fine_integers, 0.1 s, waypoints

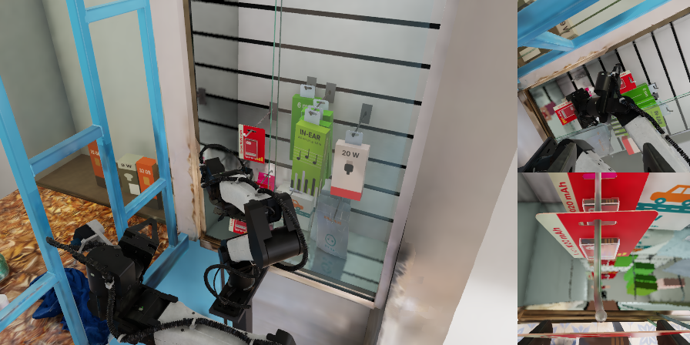R 78 -352 111, -2 -67 -74, -100 3 0, 79. L 122 9 299, 25 -97 3, -44 -8 89, 53. Camera -343 515 847, 33 -78 -53, -92 -39 0
7751,-35178,11115,17617,-18215,6751,7922,12237,893,29938,15580,-1683,5644,5306

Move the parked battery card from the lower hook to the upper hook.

7647,-35244,11361,17481,-18330,6762,6820,12184,891,29965,15597,-1675,5681,5384
